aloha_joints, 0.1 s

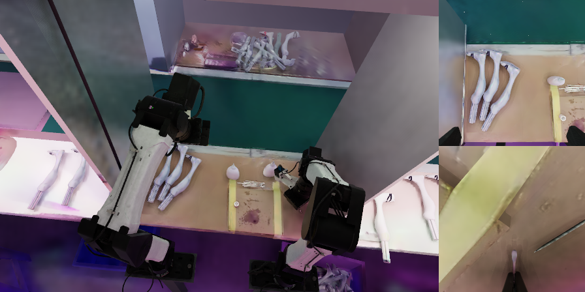R joints -11 91 49 -48 0 -52, 241 -236 16, -1 0 -100, 65 -76 0, 3. L joints -15 78 99 -83 -7 -13, 284 137 304, 48 0 -88, 0 -100 1, 95. Camera -158 19 902, 57 3 -82, 9 -100 3
[-0.258, 1.356, 1.723, -1.444, -0.118, -0.233, 1.00, -0.194, 1.590, 0.849, -0.836, 0.006, -0.900, 0.03]

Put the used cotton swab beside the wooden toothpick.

[-0.258, 1.356, 1.723, -1.444, -0.118, -0.233, 1.00, -0.194, 1.590, 0.847, -0.835, 0.006, -0.900, 0.00]
